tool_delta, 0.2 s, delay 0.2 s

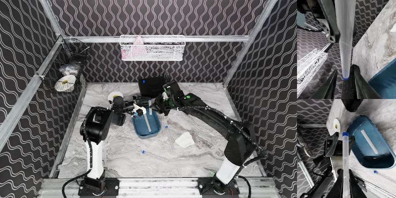R 20 669 473, -68 67 30, 59 74 -33, 12. L 1 712 547, 96 -6 27, 18 89 -42, 41. Camera 886, 0 78 62, 100 0 0

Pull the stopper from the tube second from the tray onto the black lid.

R500500500500500500488 L497499500501499500501
